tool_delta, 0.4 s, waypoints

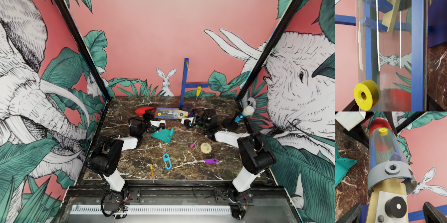R 94 694 521, -84 17 52, 19 -80 57, 80. L -79 704 548, 51 9 85, 6 99 -14, 71. Camera 886, 0 78 62, 100 0 0

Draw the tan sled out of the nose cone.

R500500500500500500440 L500500500500500500459
